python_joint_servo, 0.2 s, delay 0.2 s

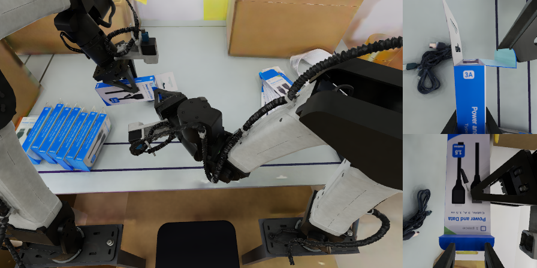R joints 58 99 33 60 25 -93, 296 68 153, 84 53 -11, 4 15 99, 32. L joints -9 107 95 -76 25 80, 340 137 154, -4 -42 -91, -100 0 5, 22. Camera -75 -8 554, 55 -4 -83, -4 -100 2
right.servo_j([1.007, 1.736, 0.571, 1.040, 0.441, -1.624])
right.gripper.move(0.032)
left.servo_j([-0.161, 1.869, 1.653, -1.327, 0.437, 1.392])
left.gripper.move(0.022)

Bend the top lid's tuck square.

right.servo_j([0.998, 1.739, 0.570, 1.030, 0.430, -1.626])
right.gripper.move(0.030)
left.servo_j([-0.161, 1.869, 1.653, -1.326, 0.436, 1.391])
left.gripper.move(0.019)
